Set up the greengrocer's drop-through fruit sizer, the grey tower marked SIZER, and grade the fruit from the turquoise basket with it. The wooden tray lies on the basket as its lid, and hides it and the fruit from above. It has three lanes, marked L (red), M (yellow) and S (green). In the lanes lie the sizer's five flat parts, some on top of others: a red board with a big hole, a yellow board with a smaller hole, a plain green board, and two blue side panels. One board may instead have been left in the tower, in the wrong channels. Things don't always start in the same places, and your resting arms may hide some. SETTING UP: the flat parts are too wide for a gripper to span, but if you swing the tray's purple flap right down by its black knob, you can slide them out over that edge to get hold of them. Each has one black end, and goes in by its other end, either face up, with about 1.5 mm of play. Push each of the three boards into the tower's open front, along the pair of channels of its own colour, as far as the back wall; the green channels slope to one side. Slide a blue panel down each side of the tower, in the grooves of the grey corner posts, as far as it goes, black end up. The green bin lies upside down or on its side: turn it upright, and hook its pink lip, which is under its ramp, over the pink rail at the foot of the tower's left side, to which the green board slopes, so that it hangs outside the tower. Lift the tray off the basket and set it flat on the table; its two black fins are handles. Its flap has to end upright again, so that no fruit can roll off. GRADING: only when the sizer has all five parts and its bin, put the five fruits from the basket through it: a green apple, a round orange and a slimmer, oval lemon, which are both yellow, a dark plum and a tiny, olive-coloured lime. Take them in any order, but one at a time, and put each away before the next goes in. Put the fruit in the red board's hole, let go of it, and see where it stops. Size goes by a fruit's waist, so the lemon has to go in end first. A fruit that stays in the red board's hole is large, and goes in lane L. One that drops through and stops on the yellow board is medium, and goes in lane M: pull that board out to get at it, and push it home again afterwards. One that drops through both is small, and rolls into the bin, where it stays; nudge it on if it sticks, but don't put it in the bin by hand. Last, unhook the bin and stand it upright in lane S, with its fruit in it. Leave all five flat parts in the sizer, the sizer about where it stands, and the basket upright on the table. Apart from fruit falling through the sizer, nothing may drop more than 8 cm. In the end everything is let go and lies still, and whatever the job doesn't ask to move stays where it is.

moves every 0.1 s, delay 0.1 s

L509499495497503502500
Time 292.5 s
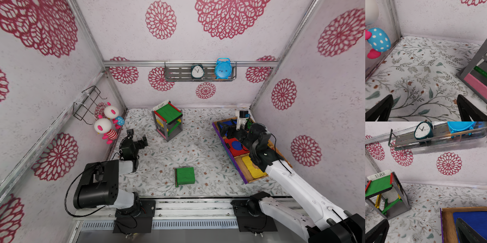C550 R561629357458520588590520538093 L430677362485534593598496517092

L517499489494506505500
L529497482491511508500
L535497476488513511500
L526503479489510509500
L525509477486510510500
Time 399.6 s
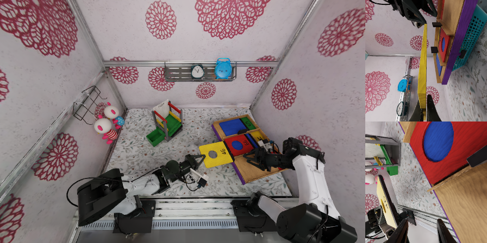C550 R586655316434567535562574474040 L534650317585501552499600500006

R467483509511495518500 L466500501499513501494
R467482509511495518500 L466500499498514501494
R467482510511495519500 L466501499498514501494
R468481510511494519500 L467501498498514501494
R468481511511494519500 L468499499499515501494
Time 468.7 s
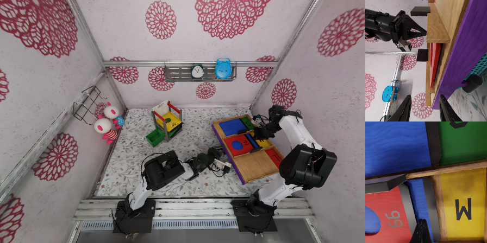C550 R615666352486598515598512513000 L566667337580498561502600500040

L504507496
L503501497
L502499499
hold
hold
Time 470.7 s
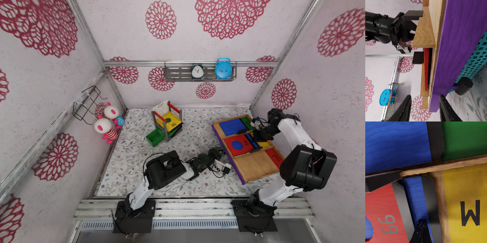C550 R615671351486598515598512513000 L568670337581500559499600500040

R482506495
R476506493
R471506490497500502500
R476506490497500503500
R477506489496500503500
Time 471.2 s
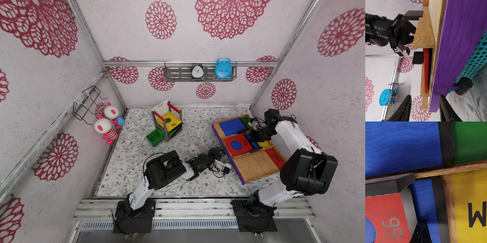C550 R611670351489597520599508514000 L568670337581500559499600500040

R477506488496501504500
R475506488495500504500
R478506488495500504500
R480506487495500504500
R480506486495500504500
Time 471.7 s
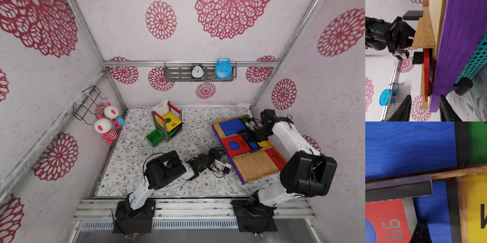C550 R608670351490597521599507514000 L568670337581500559499600500040

R479507486495500504500
R478507485494500504500
R479507485494500504500
R482507486494500504500
R484507486494500504500
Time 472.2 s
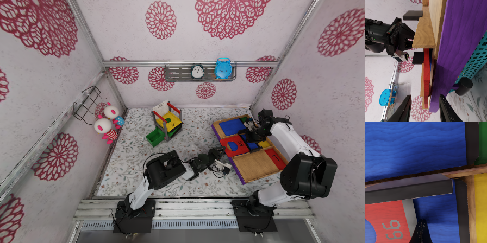C550 R605670350490597521599507513000 L568670337581500559499600500040

R486507487494500504500
R486507487494499504500
R486507487494499504500
R486507487494499504500
R488506487495499504500
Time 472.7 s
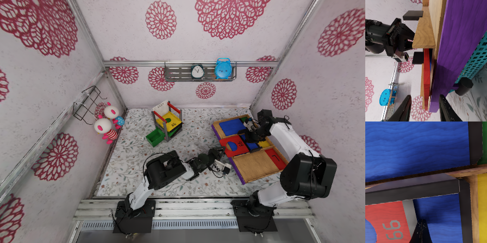C550 R604670350490597521599508513000 L568670337581500559499600500040

R489506487495499504500
R490506488494499503500
R492506488494500503500
R493506489494500503500
R493506489494500503500
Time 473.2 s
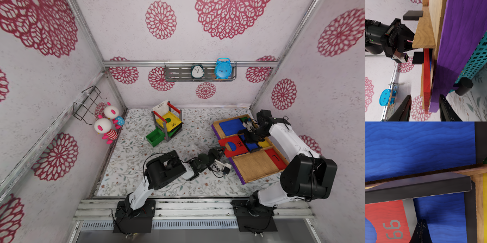C550 R603670350489597521599508513000 L568670337581500559499600500040

R494506489494499503500
R494506489495499503500 L501501500
R494506489495499503500 L503502501
R494506489495499502500 L503502501
R494506490495499502500 L502501501
R494506490494499502500 L501500500500500499460
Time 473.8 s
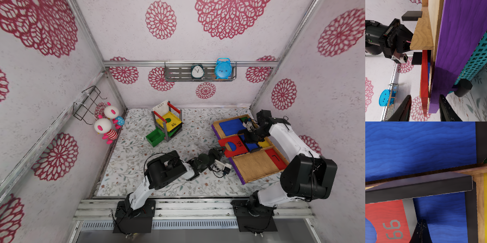C550 R603671350489597521599509513000 L568670337581500559499600500040

R494506490494499502500 L501499500500500499460
R494506490494499502500 L501499500500500499482
R495506490494499502500 L501499500500500499494
R495506490495499502500 L501499500500500499494
R494506490494499502500 L501499500500500500494
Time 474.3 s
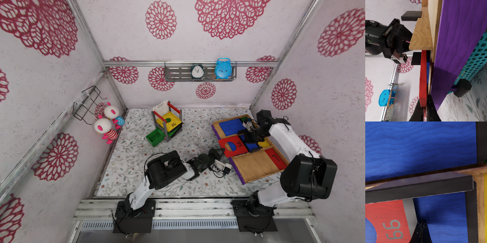C550 R602670350489597521599509513000 L568670337581500559499600500006

R494506490494499502500
R494506490494499502500
R495506490494499502500
R495506490494499502500
R494506490495499502500
R494506490494499502500
R495506490494499502500
R495506490495499502500
R499499494497500502500 L497485498500500499494
R503492498499500501500 L493470496501500498494
R506486501500499500500 L491460495
R508466500 L486449492
R511446503 L482440490502500495494
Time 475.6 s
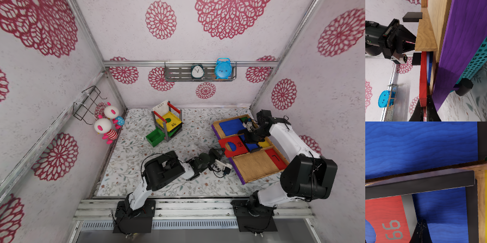C550 R602669348488597519599509513000 L568668336581503558497600499006

R504447501503500505540 L473440493502501495494
R497458496503501510540 L465450496501502497494
R493476490500501511524 L465467498
R485482489500500514500 L462478505500505500494
R483482494503501515500 L458486511500506500494
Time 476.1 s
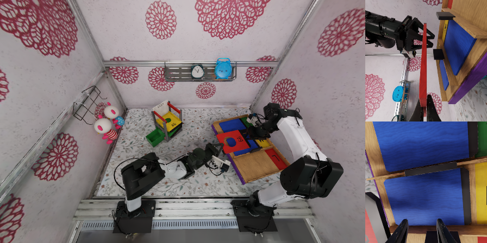C550 R601657347480596517598518512040 L561650334582500558500600500006

R482483496505502515500 L454489514500508499494
R483484496506503515500 L452490509501509499494
R483484494506504516500 L454489501501511498494
R484483496507504516500 L455488496501512498494
R483483496507504516500 L455488491501513498494
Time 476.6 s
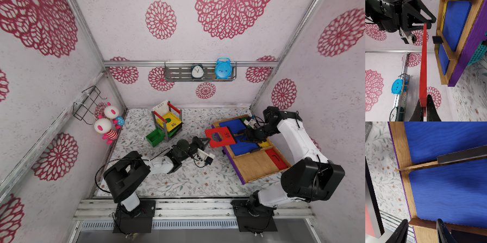C550 R591656341458590513591541510040 L542649341585503553498600499006

R483484497507504516500 L454490488501513498494
R483484498507504515500 L455493484501513499494
R483484500508504516500 L456496480501513499494
R483484500508504516500 L456498476501513499494
R483484501508503516500 L457500474500513499494
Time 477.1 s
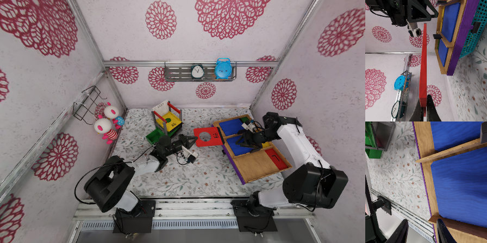C550 R583655336441580512581558506040 L526647341589502545499600498006

R482483501509504517500 L457499472501514499494
R480483500509504518500 L458497470502514499494
R482483501509503516500 L464497471502513499494
R479482501509503518500 L478498475502511499494
R475482500509504520500 L491500480501508500494
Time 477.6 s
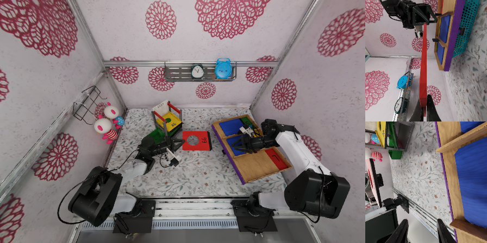C550 R574654331424564514564577500040 L508646335594501534499600499006

R471482496509504523500 L496502485500505500494
R470479496509504524500 L496502489
R470477498510504525500 L495502491
R470477500510504526500 L495502492
R472476502510504525500 L495500494
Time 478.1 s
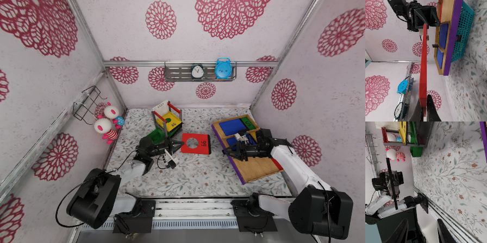C550 R561654323410540516540592494040 L508647332596501528499600499006

R477473506511504523500 L497499498
R481469510512504519500 L498500500
R489468514513503514500
R490468512514503512500
R491467512514503511500
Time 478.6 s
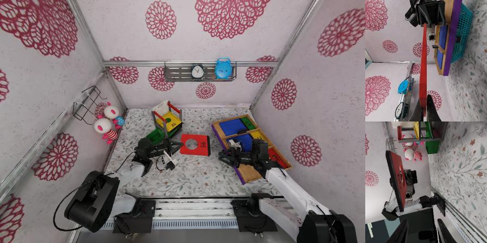C550 R552655319404519519517598489040 L507647331596501528499600499006

R492469509514503509500
R493469509515504508500
R494470510516505508500
R495473509515506508500
R495474511514507508500
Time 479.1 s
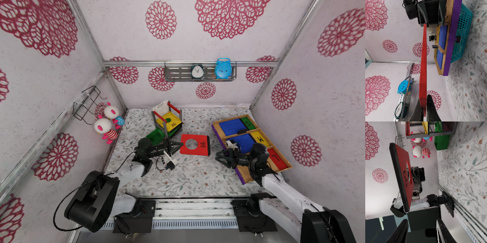C550 R548653317402509517507599489040 L507647331596501528500600499006

R498473512515507506500
R501472513515507504500
R503474514515507503500
R503477513514507502500
R503478513514507502500
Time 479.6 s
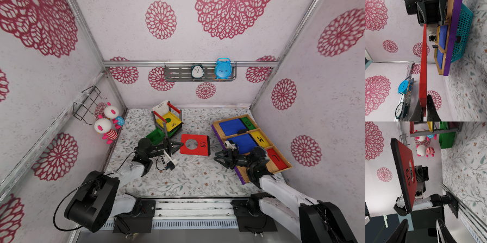C550 R546652317402504517502599489040 L507646331596501528500600499006

R503480512513507502500
R503481510512506502500
R502484508510504501500
R502487505507502501500
R501491503505501500500
